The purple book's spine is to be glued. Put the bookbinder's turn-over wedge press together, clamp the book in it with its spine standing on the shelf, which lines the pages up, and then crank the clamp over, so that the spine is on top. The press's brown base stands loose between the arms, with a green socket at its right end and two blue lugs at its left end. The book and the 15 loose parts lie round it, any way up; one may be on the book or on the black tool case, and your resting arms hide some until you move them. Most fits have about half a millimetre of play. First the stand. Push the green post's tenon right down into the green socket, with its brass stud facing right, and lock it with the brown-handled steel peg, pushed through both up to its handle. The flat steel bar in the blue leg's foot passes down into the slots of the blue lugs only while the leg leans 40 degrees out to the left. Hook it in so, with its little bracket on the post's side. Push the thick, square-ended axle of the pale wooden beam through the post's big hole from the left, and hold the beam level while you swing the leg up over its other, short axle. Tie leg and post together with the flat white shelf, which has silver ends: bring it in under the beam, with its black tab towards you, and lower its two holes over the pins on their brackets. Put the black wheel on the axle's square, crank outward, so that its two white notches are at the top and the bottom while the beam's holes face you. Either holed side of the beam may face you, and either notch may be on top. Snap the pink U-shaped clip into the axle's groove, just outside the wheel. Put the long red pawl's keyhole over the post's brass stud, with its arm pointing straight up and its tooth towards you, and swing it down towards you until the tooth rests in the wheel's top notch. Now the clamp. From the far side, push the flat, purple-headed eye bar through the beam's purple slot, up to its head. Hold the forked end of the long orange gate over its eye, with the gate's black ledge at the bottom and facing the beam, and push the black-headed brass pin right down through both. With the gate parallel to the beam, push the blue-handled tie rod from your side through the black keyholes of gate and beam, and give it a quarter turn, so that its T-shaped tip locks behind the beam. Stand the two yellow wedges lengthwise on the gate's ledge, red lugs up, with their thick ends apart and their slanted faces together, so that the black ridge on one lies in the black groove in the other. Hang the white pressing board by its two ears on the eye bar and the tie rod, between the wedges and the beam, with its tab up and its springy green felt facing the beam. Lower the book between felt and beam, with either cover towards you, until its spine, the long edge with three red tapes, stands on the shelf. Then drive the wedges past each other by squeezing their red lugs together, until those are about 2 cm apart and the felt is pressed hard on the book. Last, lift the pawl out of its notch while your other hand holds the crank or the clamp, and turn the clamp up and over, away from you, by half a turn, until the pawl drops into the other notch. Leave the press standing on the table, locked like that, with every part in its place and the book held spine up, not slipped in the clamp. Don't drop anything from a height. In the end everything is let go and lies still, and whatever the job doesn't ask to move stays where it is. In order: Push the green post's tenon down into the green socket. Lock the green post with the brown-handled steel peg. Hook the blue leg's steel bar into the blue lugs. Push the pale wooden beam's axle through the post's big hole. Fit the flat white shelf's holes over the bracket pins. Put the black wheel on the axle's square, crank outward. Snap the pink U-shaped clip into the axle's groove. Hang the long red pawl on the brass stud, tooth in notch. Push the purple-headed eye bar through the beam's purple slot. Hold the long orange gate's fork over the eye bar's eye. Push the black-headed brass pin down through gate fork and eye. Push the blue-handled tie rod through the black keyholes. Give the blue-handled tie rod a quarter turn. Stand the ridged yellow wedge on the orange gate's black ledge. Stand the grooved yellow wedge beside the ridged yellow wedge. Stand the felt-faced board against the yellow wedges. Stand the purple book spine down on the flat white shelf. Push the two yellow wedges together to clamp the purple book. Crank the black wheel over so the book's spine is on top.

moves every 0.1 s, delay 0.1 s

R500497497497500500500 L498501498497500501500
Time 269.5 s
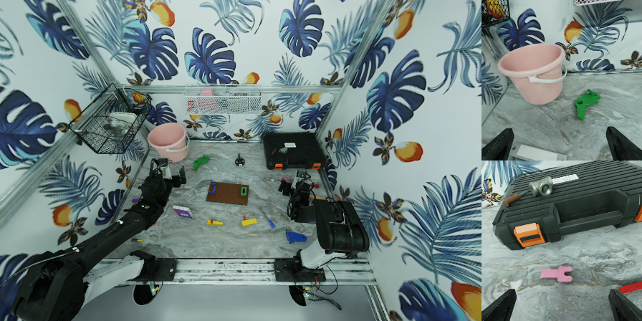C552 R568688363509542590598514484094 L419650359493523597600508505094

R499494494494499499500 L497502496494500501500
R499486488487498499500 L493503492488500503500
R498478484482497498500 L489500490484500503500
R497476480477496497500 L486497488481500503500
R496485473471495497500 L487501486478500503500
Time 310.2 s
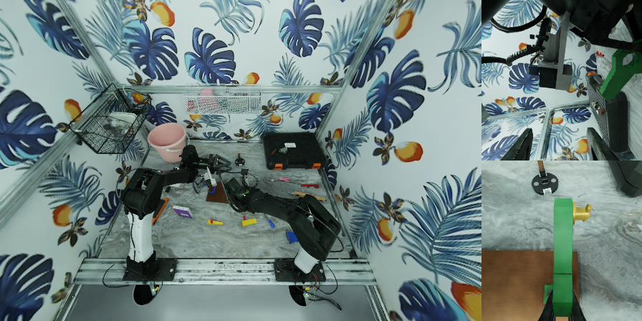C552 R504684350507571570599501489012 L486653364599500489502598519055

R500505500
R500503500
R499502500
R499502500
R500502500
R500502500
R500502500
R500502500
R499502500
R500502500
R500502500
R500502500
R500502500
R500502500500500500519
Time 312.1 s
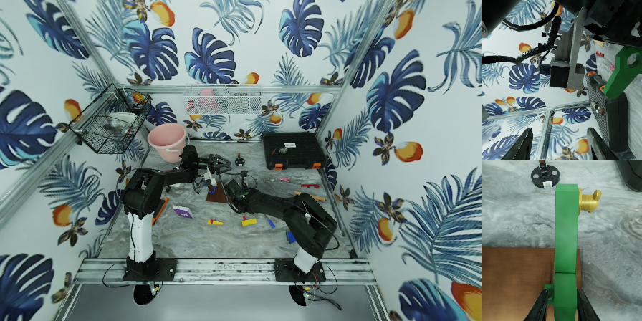C552 R503688350506572569600501490030 L486653364599500489502598519055

R501492500
R502493501
R502493501
R502494500
R501496500
R501498500
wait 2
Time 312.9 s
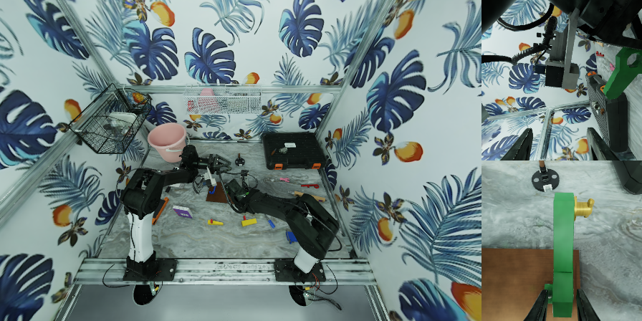C552 R504686350507571570599501490030 L486653364599500489502598519055

hold
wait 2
R499497498
R498494495
R498492492
R497490491
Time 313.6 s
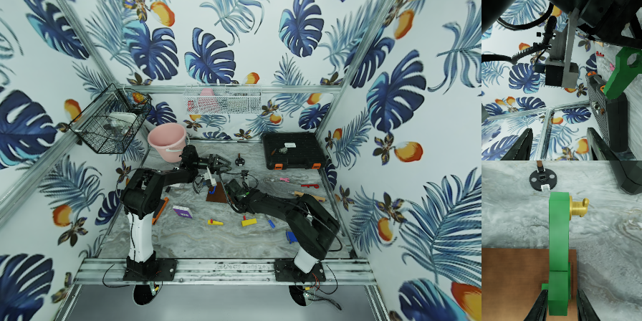C552 R504685349508571570599499490030 L486653364599500489502598519055

R496485486
R497482481
R503475490500502501500
R510469501501504501500
R517467516501506500500
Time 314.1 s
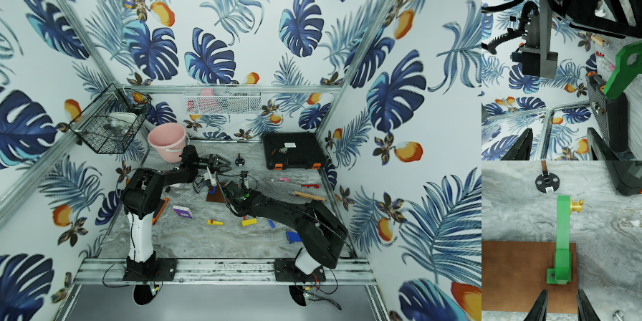C552 R503677345506570571599501490030 L486653364599500489502598519055

R523468524500507499500
R526474530500507498500
R526480531499506498500
R523487529499505497500
R521495530498504497500
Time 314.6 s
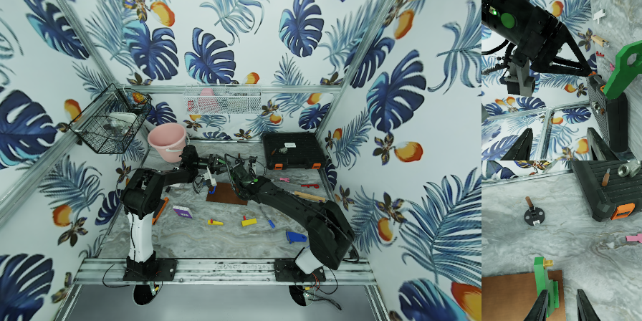C552 R514664358515567573597504477030 L486653364599500489502598519055

R520504533497504497500
R521510535497504497500
R513511524497502498500
R511509525498501499500
R511507530499502500500
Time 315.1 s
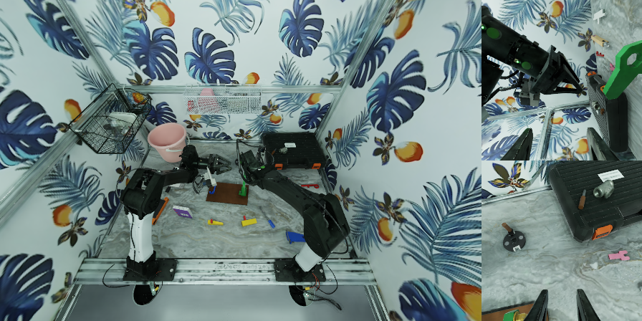C552 R524663368524567571595500468030 L486653364599500489502598519055

R515507539500504501500
R512508531
R511508531500502501500
R511507533500502501500
R514506541500503501500
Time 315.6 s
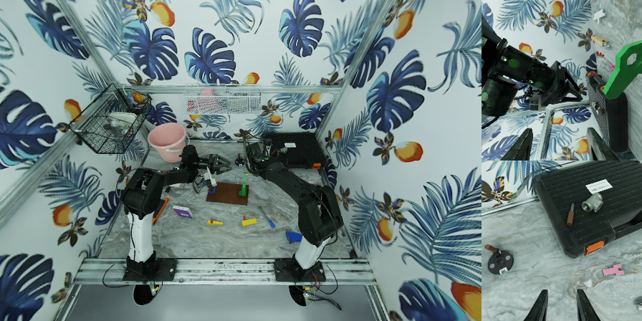C552 R531662380530566569592500461030 L486653364599500489502598519055

R512508532
R513512530499503501500
R513516531499503500500
R515518537500504500500
R512518528
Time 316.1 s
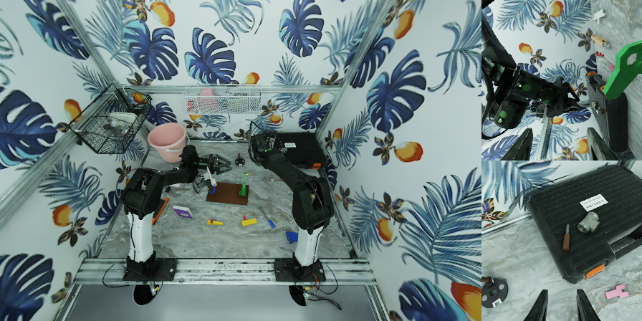C552 R539663393536564568588501453030 L486653364599500489502598519055

R512518524499502500500
R508516523500502500500
R507516525
R507518523500502500500
R507517518
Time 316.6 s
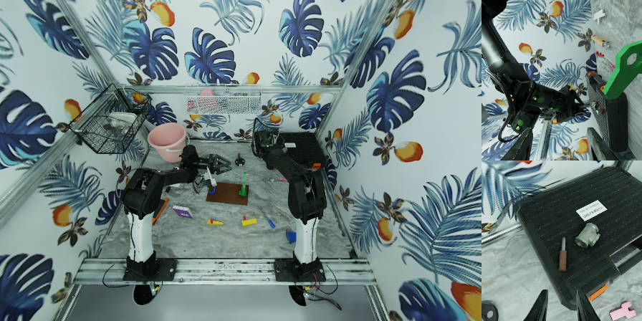C552 R544666400539564566586501449030 L486653364599500489502598519055

R505515516
R503514513500501500500
R503514514
R504515514
R505515513500501500500
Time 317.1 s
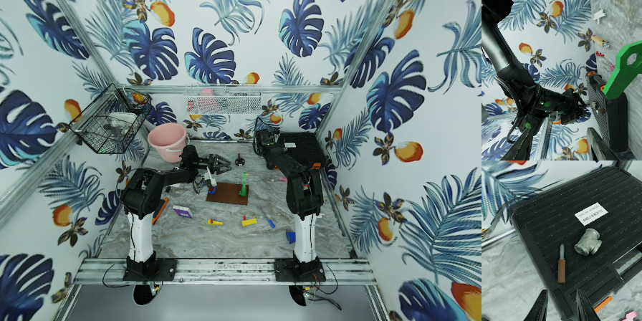C552 R546668404541564565585501447030 L486653364599500489502598519055

R505515513
R503514512
R501512510
R500511508
R499511508
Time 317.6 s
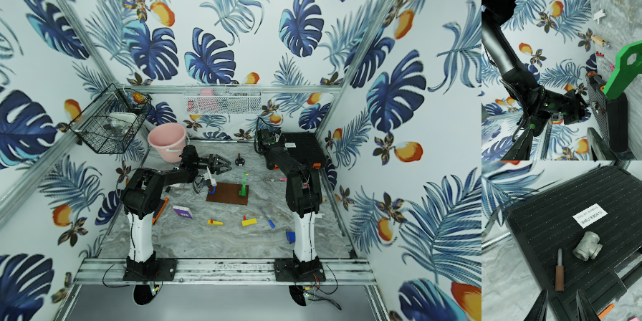C552 R548669405542564565584501446030 L486653364599500489502598519055

R499511508
R499511508
R499510506
R499506503
R499501502
R499499501
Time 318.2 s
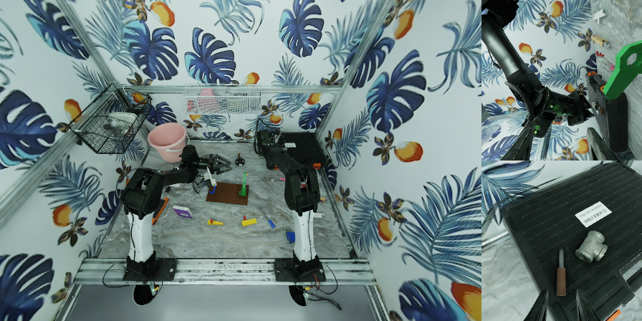C552 R548672407542564565584500446030 L486653364599500489502598519055

R499499501
hold
hold
hold
hold
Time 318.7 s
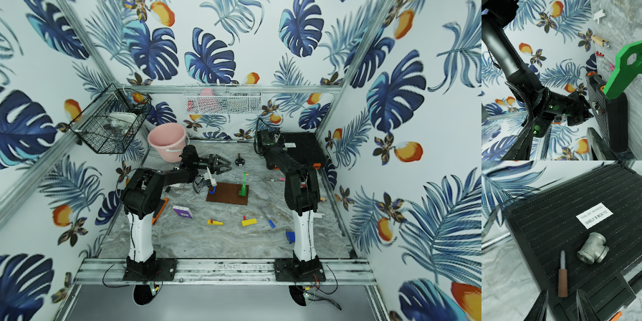C552 R547672407541564565584501446030 L486653364599500489502598519055

R500504500
R501508501
R503515503
R504521504
R504525503
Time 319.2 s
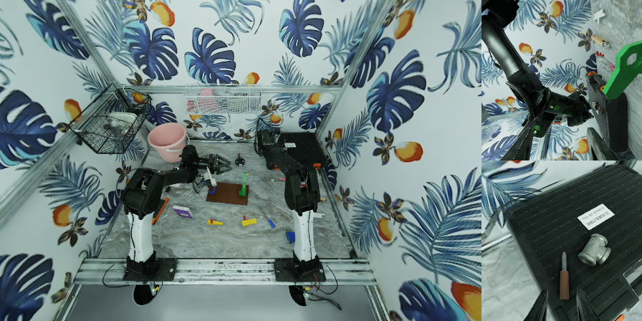C552 R548672409541563566584502446030 L486653364599500489502598519055

R503523501
R502522499
R502520499
R502520499
R503521499
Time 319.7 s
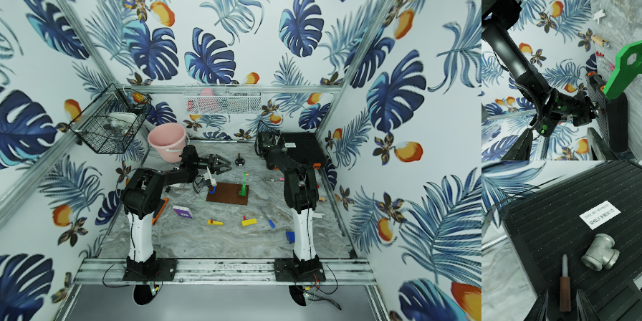C552 R549677410541562567584503446030 L486653364599500489502598519055

R503522498497500499500
R502520498497500499500
R502517497
R501515496
R501513496
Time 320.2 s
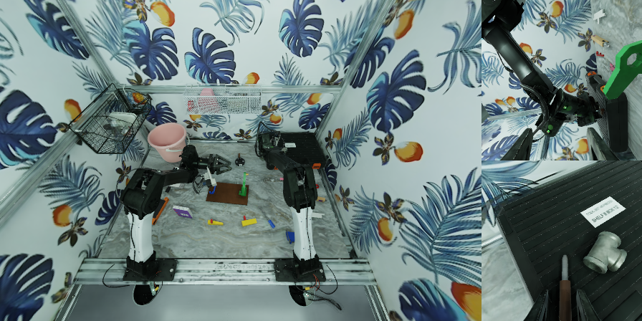C552 R549680411541563566584502446030 L486653364599500489502598519055

R501512496
R501512495
R501513495
R501512495
R501508497
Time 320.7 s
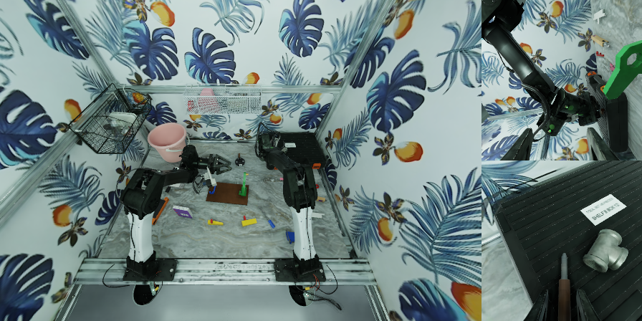C552 R549682411541563565584501446030 L486653364599500489502598519055

R501503499
hold
hold
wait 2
R500499500500500500470
R500499500500500500470
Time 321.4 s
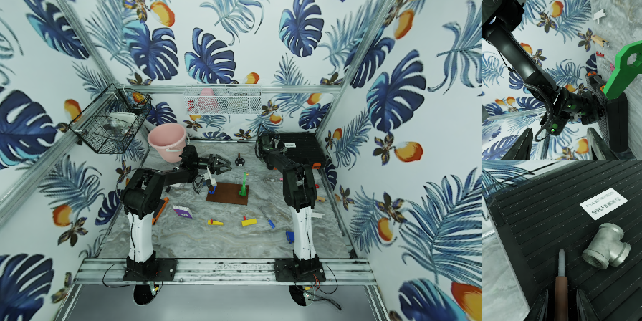C552 R550683410541564565584500446012 L486653364599500489502598519055

R500499500500500500488
R500499500500500500489
R500499500500500500489
R500499500500500500489
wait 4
R500493500 L501502498498499501500
R500486500 L502504496495497502500
R498475497500499500490 L503509492489494505496
R496464495499497500490 L503512488484491507500
R489463483497491500490 L504512486482488508493
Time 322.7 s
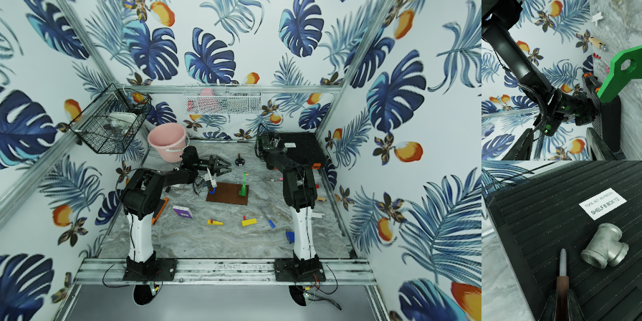C552 R550682409541565563585498447011 L486656362600503491498599510052

R482461472496485500490 L503512488481486509500
R478464462495481501490 L503515490480485510494
R474472457493478500490 L502517492479484512500
R476483468494482500490 L501513495484488509500
R476489467492481500490 L500514494484488510500
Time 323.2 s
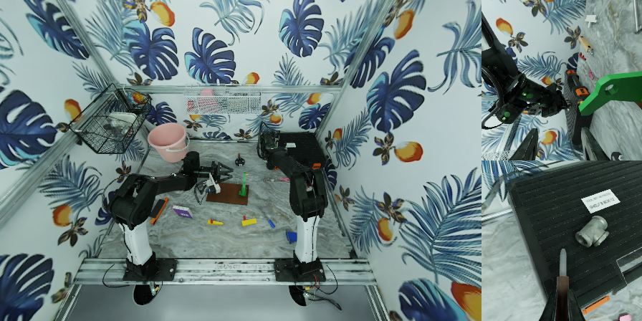C552 R545674398529571564593495463011 L488660357599514504487598488044

R476490464491480500490 L499516493484487511500
R480490468493483500490 L499515492486489510500
R477485466494481501490 L500514490486489511493
R475485463493479501490 L499516490485488513493
R480488467494483501490 L498515491487489511500
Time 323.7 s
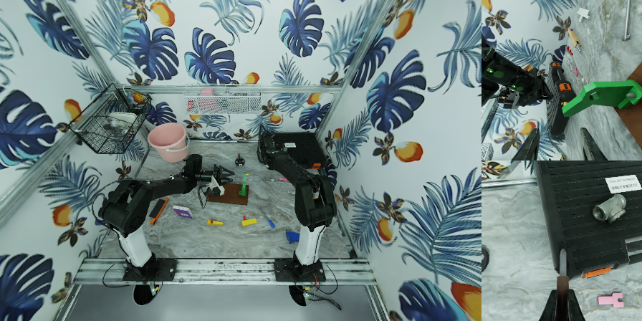C552 R539673387517577561598491484011 L489665355595527513478593471038

R478488464493481501490 L498516490487489512495
R477489461492480501490 L497519489486487514495
R480491465493483500490 L497517490488489512500
R478491462492481500490 L497517488488489514500
R477491459491479500490 L496519489488488516500
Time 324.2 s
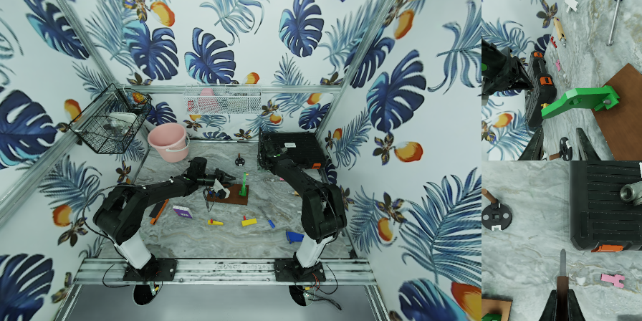C552 R533671376505583556599491505011 L490669351589542518469584456033

R482493464492483501490 L495515491490490513500
R483495465492481501490 L496513491491489515493
R484497466492479502490 L497511492492488516493
R486503468491475502490 L498511491492486519492
R488505471491473503490 L499511489492486521500
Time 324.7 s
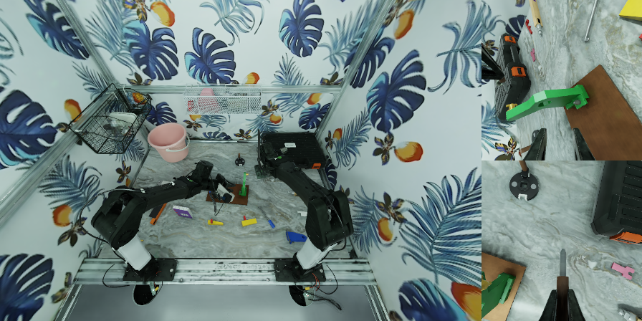C552 R528672366493588547596493528011 L490677346576562520459570441025

R490507477492472505490 L496513490493486523494
R493510480493472506490 L494514491494485524500
R494511483494472507490 L492517490495486525494
R492513483495471508490 L491522489496486527495
R490516483496470510490 L490527489496487528494
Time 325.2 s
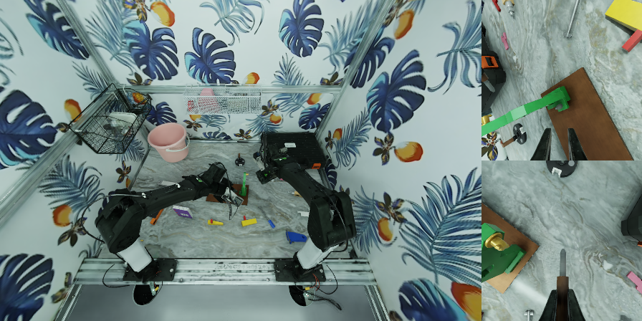C552 R527675362475590536583500556011 L492680341554581525450554432015

R489520483496470511490 L489530489496487530500
R489521484498470512490 L489530491497488527500
R488518486500470514490 L489529494498489524500
R487515486503471516490 L489531499499491517500
R487514487505472517490 L492532505500494511500
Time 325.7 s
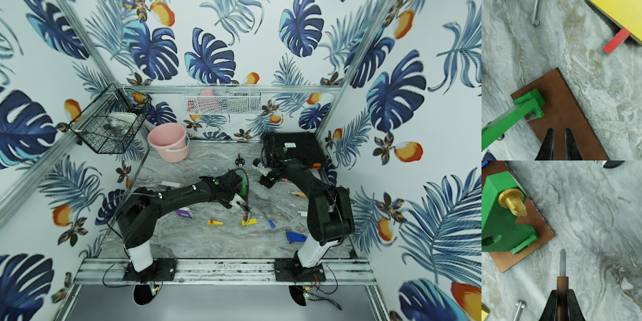C552 R526683358456587522561510579011 L493689337526593526445537425012

R487514486506473518490 L494524506500496507500
R486513487508474519490 L496514505501497504500
R487512488509475520490 L499506504
R487511487511476521490 L500502504
R487510488513478522490 L500502503
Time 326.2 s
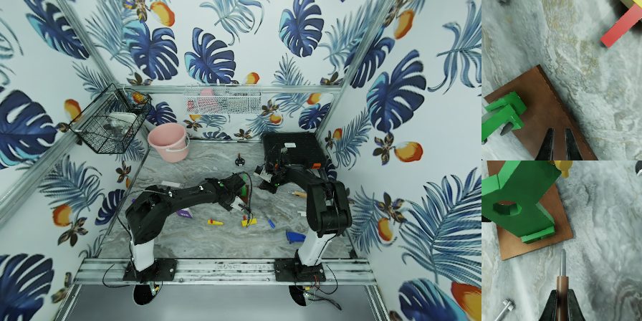C552 R526691356437576514535511593011 L491695338519594527445533423012

R487509487514479523490 L501502503
R486507488513481521490 L501502502
R486505490511484519490 L501502501
R487502491509488516490 L501502501
R488500492505492512490
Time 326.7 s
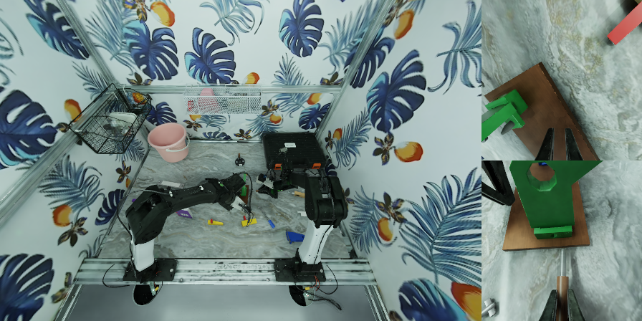C552 R524697354422562511515501599011 L491695338519594528446534423012

R488500492502494509490
R488501492500496508490
R488503491498497507490
R489504490497498506490
R489501490496498506490
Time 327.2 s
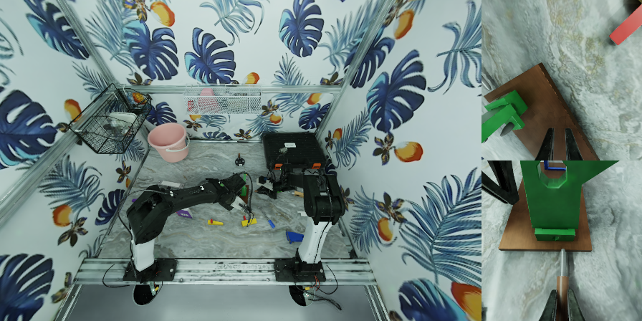C552 R523699354420559512512496599011 L491695339519594528446534423012

R490499490496498506490
R490498490496498506490
R491498489495498506490
R491498488495498505490
R491498488494498505490
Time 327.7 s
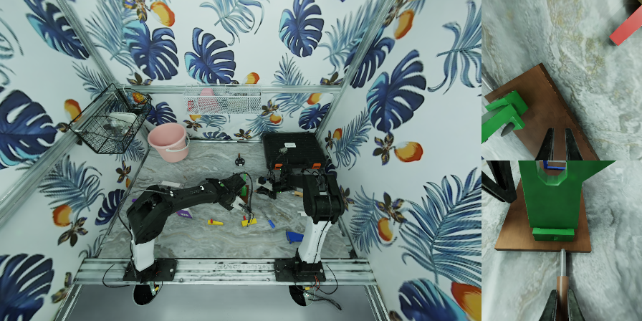C552 R522699354419557512511495599011 L491695339519594528446534423012

R492498489495498504490
R495499492496499503490
R498500495497500502490
R500500497
hold
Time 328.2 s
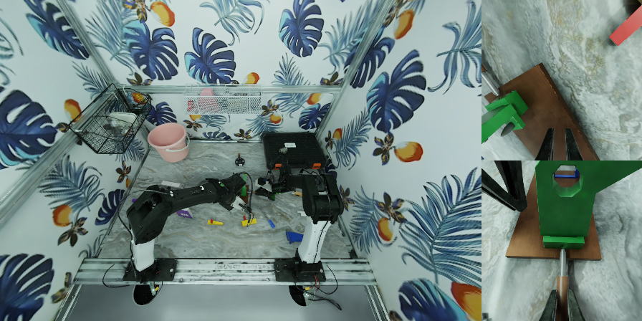C552 R520699352417554508509499600011 L491695339519594528446534423012

hold
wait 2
R501499501499501499490 L500503501
R501498502499501498490 L500507501
R501498502 L500507501
R501497503 L500508502
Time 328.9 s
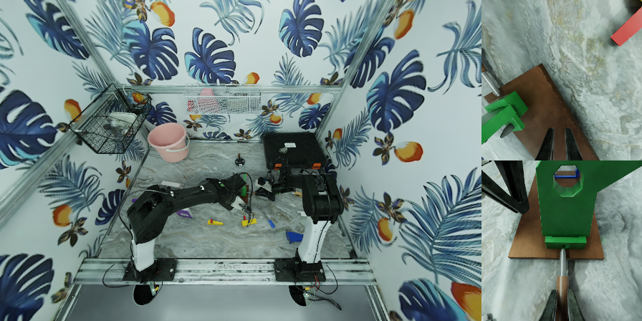C552 R520699351416554507510502599011 L491696339519594528446534423012

R501497504 L499509502
R501497504 L499508502
R501497505 L499510502
R501497505502500498490 L498511502
R501497505502500498490 L498510502
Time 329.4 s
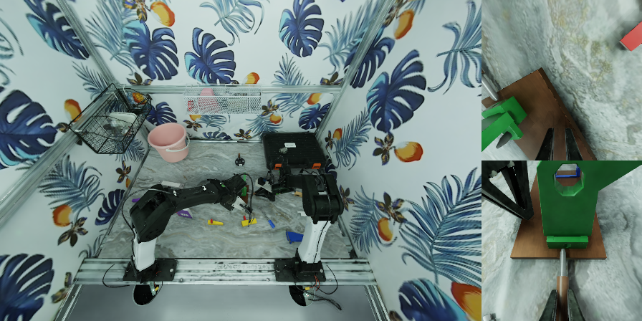C552 R520699351417555507510503599011 L492698339519594528446534423012

R501497505502500498490 L498507501
R501497504 L497505500
R500498502 L497504499
R500498501 L496505499
R500498501 L496504499
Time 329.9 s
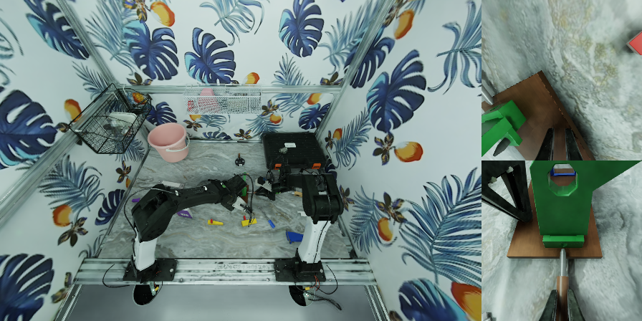C552 R520699352418556508511502599011 L493699340520594529446535423012

R500498501 L496505499
R500498501 L496505498
R500498501 L496505498
R500498501 L496504498
R500498501 L496504498
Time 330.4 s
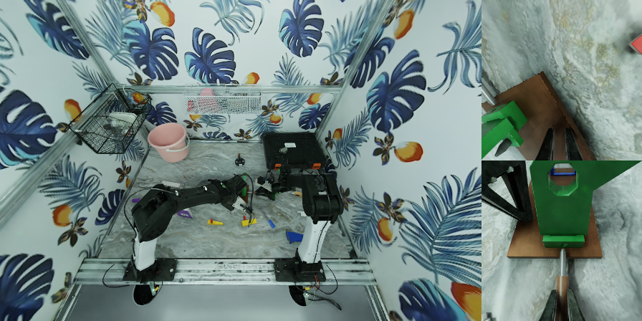C552 R520699352418556508511502599011 L493699340520594529445535424012

L496504498
L496504498
L496504498
L496504498
L496504498
R499500499 L496504498
R497500499 L496504498
R496500499 L496504498
R495500499 L496504498
R497501499 L496504498
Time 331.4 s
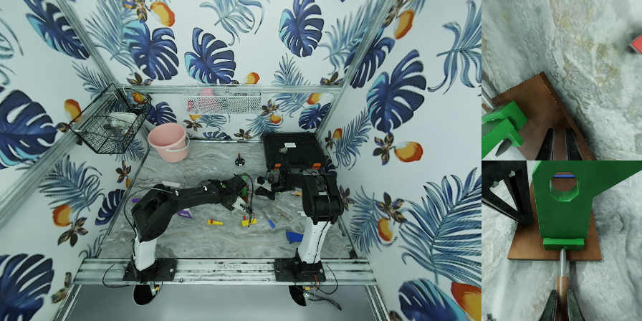C552 R519698352418556507510501600011 L493699340520594529445535424012

R498502500 L496504498
L496504498
R500502500 L496504498
R500502500 L496504498
R500502500 L496504498
R499502499 L496504498
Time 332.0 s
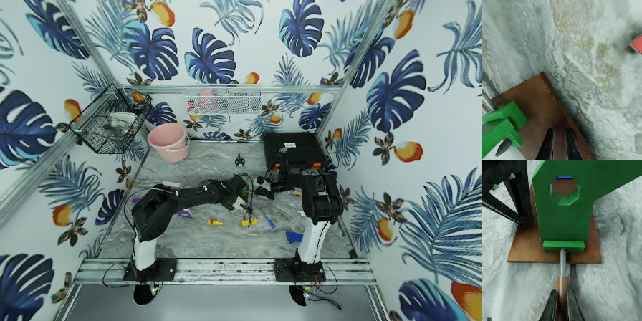C552 R519698352418556508510501599011 L493699340520594529445535424012

R498502499 L496504498
R498502499 L496504498
R497502498 L496504498
R497502498 L496504498
R497501498 L496504498
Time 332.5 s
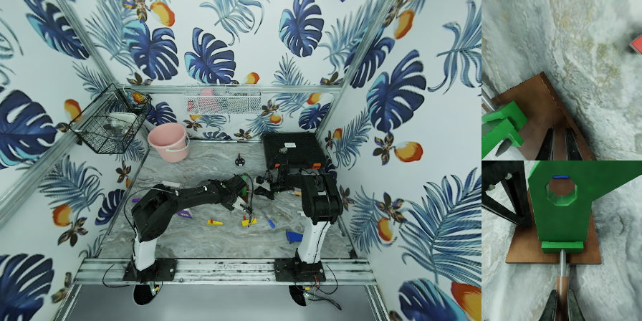C552 R518698352418556508510501599011 L493699340520594529445535424012

R497501499 L496504498
R496501499 L496504498
R497500499 L496504498
R498500499 L496504498
L496504498
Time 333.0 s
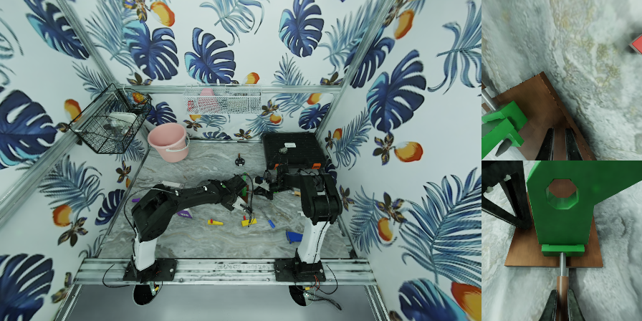C552 R517698352418557508510502599011 L493699340520594529445535424012

L496504498
L496504498
L496504498
L496504498
L496504498
L496504498
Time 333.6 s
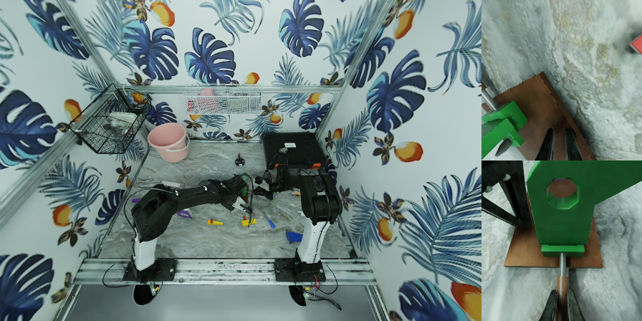C552 R517698352418557508510501599011 L493699340520594529445535424012

L496504498
L496504498
L496504498
L496504498
R495500500 L496504498
R491500501 L496504498
R488499501 L496504498
R487499501 L496504498
R489500501 L496504498
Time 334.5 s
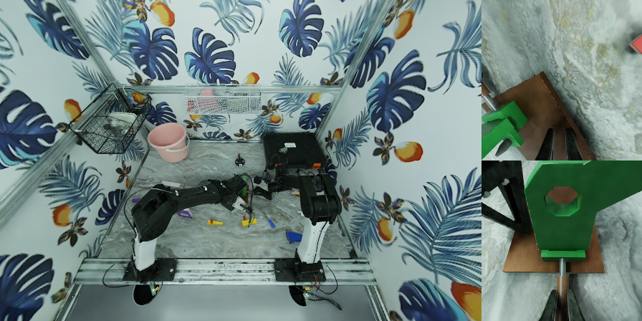C552 R515698353418556508511502599011 L493699340520594529445535424012

R489500501 L496504498
R489499501 L496504498
R490500501 L496504498
R490500501 L496504498
R493500501 L496504498
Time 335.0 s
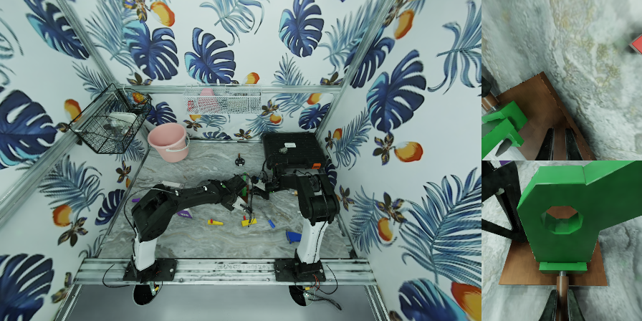C552 R512698353418556508511502599011 L493699340520594529445535424012

R495500501 L496504498
R496500501 L496504498
R496500500 L496504498
R497500501 L496504498
R497500501 L496504498
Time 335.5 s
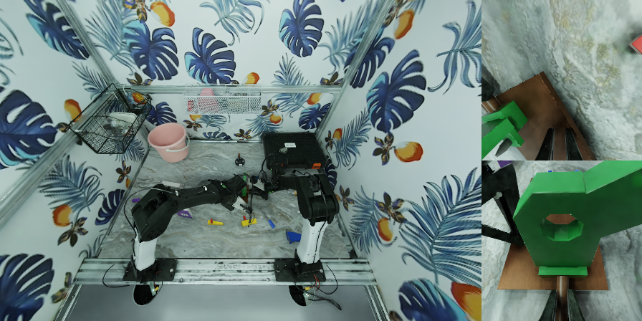C552 R511698353418556508511502599011 L493699340520594529445535424012

R498500500 L496504498
R498500500 L496504498
R498500501 L496504498
R498500501 L496504498
R498500501 L496504498
R498500501 L496504498
R498500501 L496504498
R498500501 L496504498
R498500501 L496504498
R499500500500500500519 L496504498
R500500500500500500519 L496504498
R501500500500500500516 L496504498
R508500502 L496504498
R511501504498503500500 L496504498
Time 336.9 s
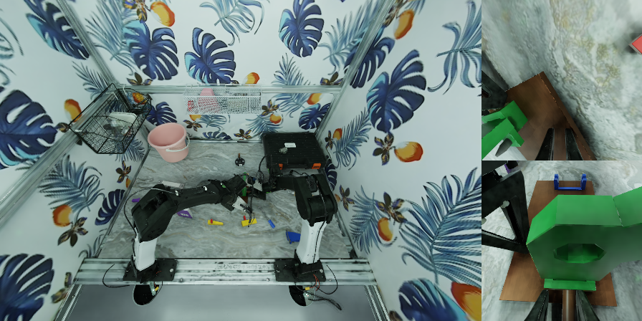C552 R508698352417556506508501600029 L493699340520594529445535424012

R512501504499504500500 L496504498
R512501504498504500500 L496504498
R512501504498504500500 L496504498
R510501503498503500500 L496504498
R507501501 L496504498
R503501499 L496504498
R501501498 L496504498
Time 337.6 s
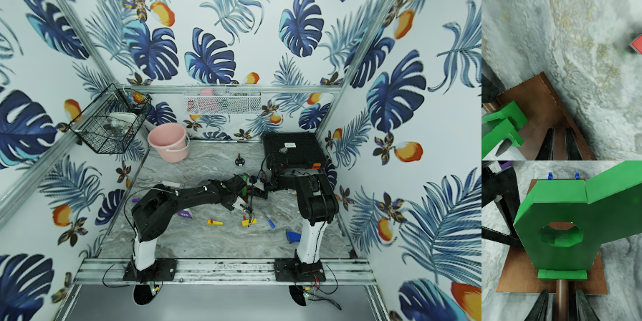C552 R510698353418556508510501599029 L493699340520594529445535424012

R500501498 L496504498
L496504498
L496504498
L496504498
L496504498
